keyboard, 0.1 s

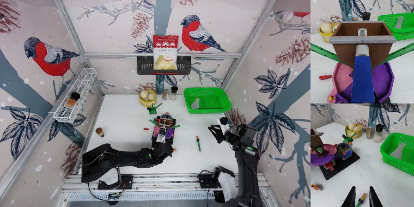R 345 673 379, -53 38 76, 82 -1 58, 21. L 52 752 370, 20 33 92, 98 0 -21, 13. Camera 901, 0 76 65, 100 -1 0

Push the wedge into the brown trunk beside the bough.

R> x1 L> f1 s1 z13
